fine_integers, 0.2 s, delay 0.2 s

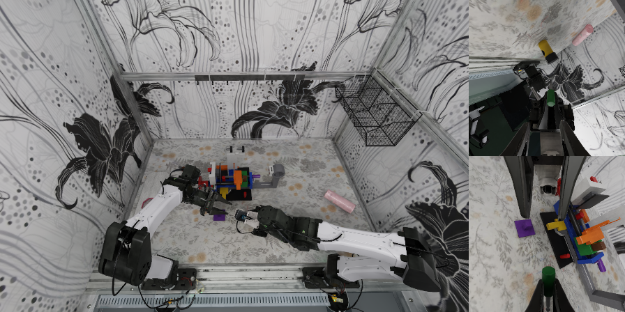R 182 4 180, 59 55 -59, 81 -34 49, 12. L 202 88 193, -17 -90 -41, 77 -38 51, 31. Camera -129 58 895, 64 0 -77, -1 -100 -1
18219,353,17987,-21090,-17837,-13965,1190,20164,8839,19349,19098,7990,-7334,3057

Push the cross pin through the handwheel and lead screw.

18206,351,17973,-21105,-17837,-13974,0,19852,7126,19739,18481,8176,-7888,3103
